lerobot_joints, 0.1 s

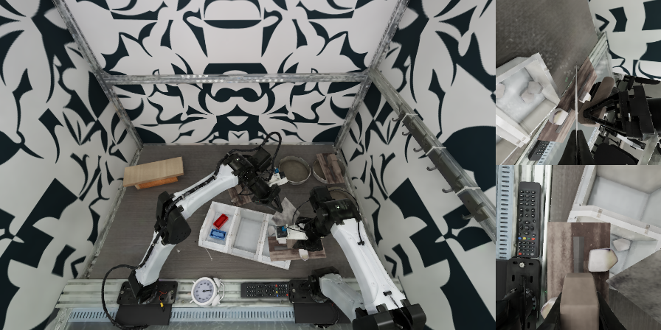R joints 10 57 55 -85 -24 -83, 123 -213 174, -1 41 -91, 100 6 1, 28. L joints -52 131 132 -70 47 -25, 225 -166 216, -41 -65 -64, -38 -51 77, 2. Camera -121 -54 897, 63 0 -78, -1 -100 0
{"right_j1.pos": 9.6, "right_j2.pos": 56.7, "right_j3.pos": 55.2, "right_j4.pos": -84.9, "right_j5.pos": -24.3, "right_j6.pos": -83.3, "right_grip.pos": 30, "left_j1.pos": -51.5, "left_j2.pos": 130.6, "left_j3.pos": 131.6, "left_j4.pos": -70.1, "left_j5.pos": 46.9, "left_j6.pos": -24.5, "left_grip.pos": 2}

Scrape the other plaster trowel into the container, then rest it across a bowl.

{"right_j1.pos": 10.2, "right_j2.pos": 57.0, "right_j3.pos": 55.0, "right_j4.pos": -83.7, "right_j5.pos": -24.6, "right_j6.pos": -82.7, "right_grip.pos": 0, "left_j1.pos": -53.4, "left_j2.pos": 136.1, "left_j3.pos": 134.5, "left_j4.pos": -68.9, "left_j5.pos": 46.6, "left_j6.pos": -24.0, "left_grip.pos": 0}
